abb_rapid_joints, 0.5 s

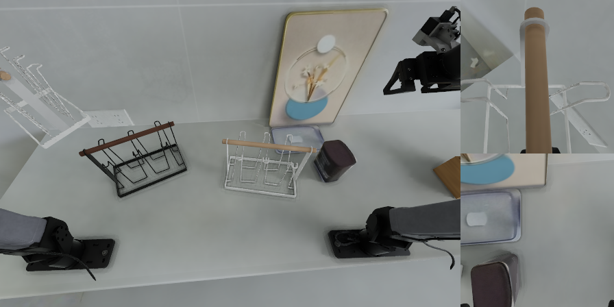R joints -14 77 99 -82 -5 -13, 284 -456 309, 48 -3 -88, -1 -100 2, 91. L joints 9 87 111 -74 -21 -39, 344 520 362, 52 47 -71, 78 -61 17, 14. Camera -87 -14 568, 59 -2 -81, -4 -100 0
T_ROB_R: MoveAbsJ [-14.4,77.5,98.5,-82.3,-4.6,-12.8], vmax, fine, tool0;
T_ROB_R: g_MoveTo 90.8;
T_ROB_L: MoveAbsJ [9.3,86.9,111.1,-73.8,-21.4,-39.0], vmax, fine, tool0;
T_ROB_L: g_MoveTo 13.8;

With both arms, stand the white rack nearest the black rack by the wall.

T_ROB_R: MoveAbsJ [-14.4,77.5,98.3,-83.3,-6.5,-12.4], vmax, fine, tool0;
T_ROB_R: g_MoveTo 91.7;
T_ROB_L: MoveAbsJ [14.9,102.5,100.1,-62.5,-38.5,-62.5], vmax, fine, tool0;
T_ROB_L: g_MoveTo 0.0;
